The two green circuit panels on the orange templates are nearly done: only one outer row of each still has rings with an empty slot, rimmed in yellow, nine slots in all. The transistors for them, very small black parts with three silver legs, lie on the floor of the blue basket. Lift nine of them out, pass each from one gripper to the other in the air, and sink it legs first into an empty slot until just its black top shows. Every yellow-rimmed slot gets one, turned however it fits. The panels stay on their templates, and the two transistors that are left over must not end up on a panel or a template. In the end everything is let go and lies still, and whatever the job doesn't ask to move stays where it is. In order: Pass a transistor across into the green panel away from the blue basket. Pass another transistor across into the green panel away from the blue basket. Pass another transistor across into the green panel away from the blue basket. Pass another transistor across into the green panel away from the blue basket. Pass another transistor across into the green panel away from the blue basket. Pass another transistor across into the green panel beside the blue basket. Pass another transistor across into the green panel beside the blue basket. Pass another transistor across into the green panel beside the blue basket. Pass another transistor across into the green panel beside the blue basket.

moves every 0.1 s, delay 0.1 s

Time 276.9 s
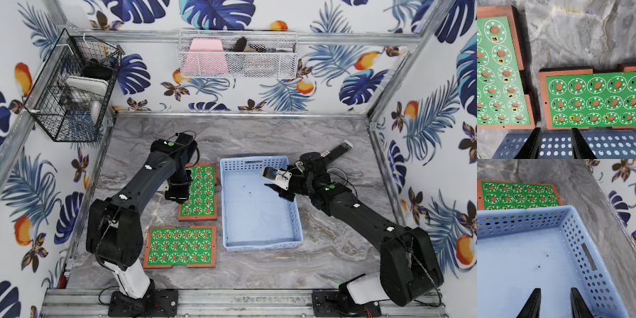C556 R527708369432557546531466589029 L457715355500600497506503600029

L499491501
L500497500
hold
hold
hold
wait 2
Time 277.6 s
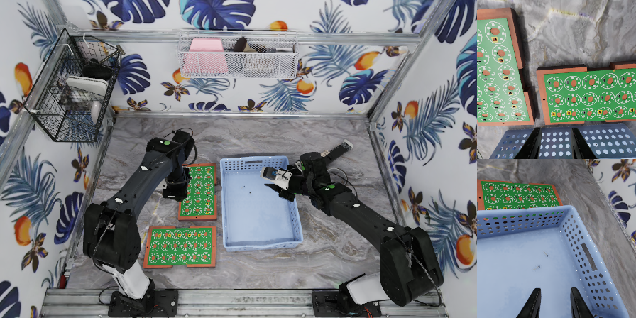C556 R527708369432557546531466589029 L457713355501600499506501600029

hold
hold
hold
hold
hold
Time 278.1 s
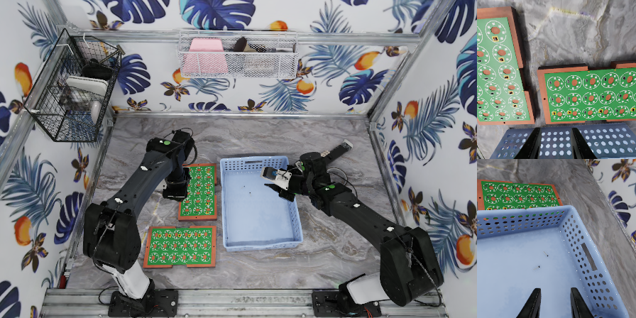C556 R527708369432557546531466589029 L457713355501600499506501600029

hold
hold
hold
hold
hold
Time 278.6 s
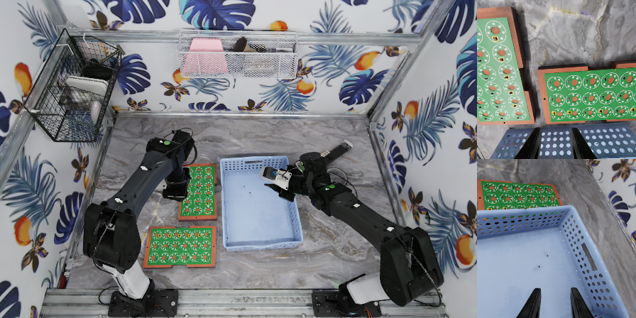C556 R527708369432557546531466589029 L457713355501600499506501600029

done
